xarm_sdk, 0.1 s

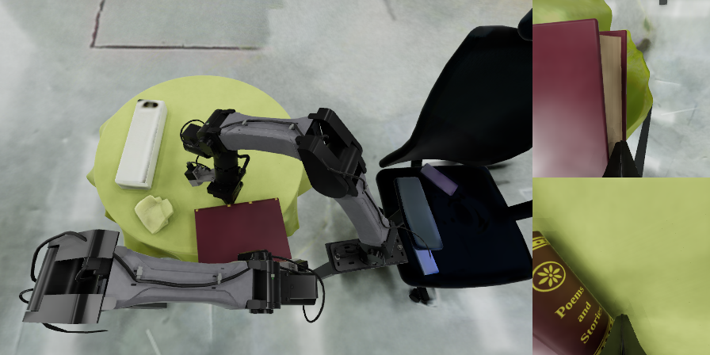R 180 -1 18, -37 1 -93, 82 -47 -33, 0. L -1 -43 35, 32 -4 -95, -95 -2 -32, 0. Camera -87 1 719, 42 -15 -90, -15 -98 9
right.set_servo_cartesian([180.1, -1.4, 17.6, -160.5, 9.3, 63.7])
right.set_gripper_position(0)
left.set_servo_cartesian([-1.5, -43.4, 35.0, -161.5, -2.6, -89.4])
left.set_gripper_position(0)

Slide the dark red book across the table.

right.set_servo_cartesian([154.4, -10.6, 29.8, -157.1, 12.7, 64.5])
left.set_servo_cartesian([17.4, -33.2, 42.1, -157.4, -1.3, -88.7])
